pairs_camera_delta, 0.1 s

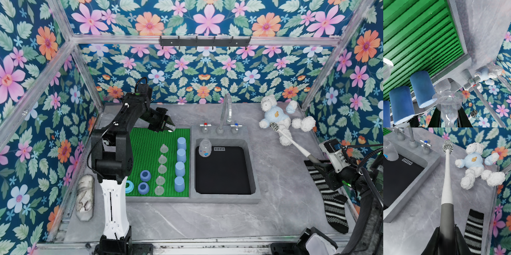R 428 124 700, -24 -18 95, 88 -46 13, 19. L -90 -2 918, 61 36 71, 36 -92 16, 18. Camera 856, 1 -63 -77

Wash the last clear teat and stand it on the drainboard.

R: grip=-19 | L: position x=-21 y=+17 z=+14 rotation rx=-13.3 ry=-7.1 rz=-8.0 grip=-12
